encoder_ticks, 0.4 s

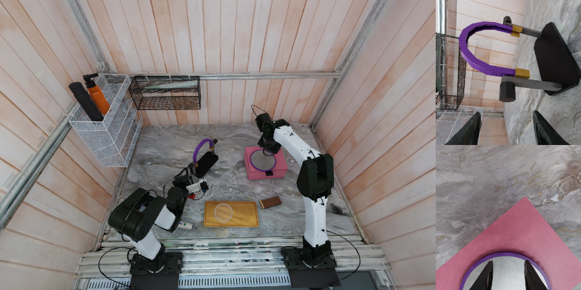R joints 17 123 113 -66 21 52, 471 -220 135, 31 -27 -91, -61 -80 3, 34. L joints -24 96 10 78 -15 73, 346 194 114, 98 -16 -14, -18 -23 -96, 57. Camera -115 59 895, 63 -1 -78, -3 -100 -1
2243,3450,3335,1302,2283,2637,34,1770,3140,2167,2931,1877,2881,57

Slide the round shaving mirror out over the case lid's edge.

2216,3481,3309,1396,2261,2574,33,1770,3140,2167,2931,1877,2881,56
